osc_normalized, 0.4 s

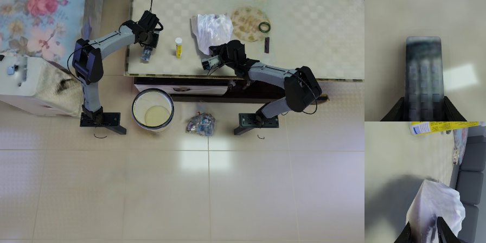R 334 -162 554, 68 55 -48, 42 25 87, 29. L 420 154 510, 49 -7 -87, -27 -96 -7, 46. Camera -222 -12 1409, 21 0 -98, 1 -100 0

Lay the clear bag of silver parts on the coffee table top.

[0.000, 0.001, 0.008, -0.004, -0.001, 0.005, 1.00, -0.073, -0.177, -0.126, -0.022, -0.039, -0.022, 0.99]
